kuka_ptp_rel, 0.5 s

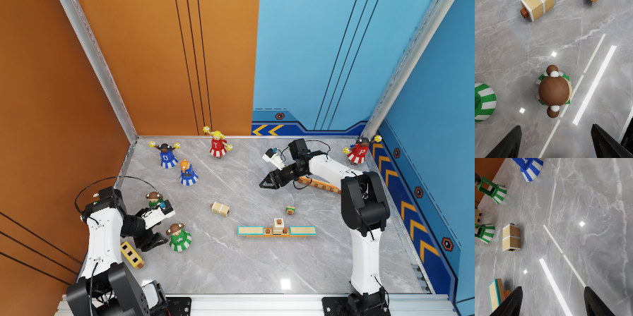R joints 16 125 94 -38 -46 -16, 425 -51 76, 3 76 -64, 68 -49 -55, 64. L joints 27 71 52 -72 31 86, 203 310 122, 22 -46 -86, -87 -49 4, 71. Camera -122 63 883, 64 0 -77, 0 -100 0

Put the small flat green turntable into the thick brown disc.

R: PTP_REL {A1 0.76, A2 -0.11, A3 5.25, A4 -13.67, A5 10.33, A6 13.25}
R: GRIP(63.9)
L: PTP_REL {A1 0.17, A2 0.28, A3 0.35, A4 1.02, A5 -0.01, A6 -0.49}
L: GRIP(71.4)
